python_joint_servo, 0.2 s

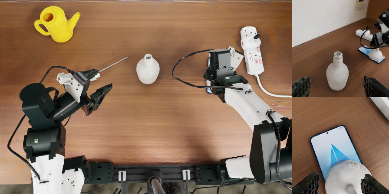R joints 9 90 48 -15 22 33, 371 -252 90, 55 -29 -78, -49 -87 -2, 42. L joints 10 42 37 -18 54 18, 252 159 293, 68 -70 -21, -72 -70 1, 55. Camera 4 33 929, 30 0 -95, 0 -100 0
right.servo_j([0.152, 1.566, 0.833, -0.263, 0.384, 0.576])
right.gripper.move(0.042)
left.servo_j([0.170, 0.730, 0.650, -0.310, 0.945, 0.311])
left.gripper.move(0.055)

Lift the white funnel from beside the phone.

right.servo_j([0.131, 1.595, 0.798, -0.258, 0.353, 0.548])
left.servo_j([0.170, 0.730, 0.650, -0.310, 0.947, 0.311])
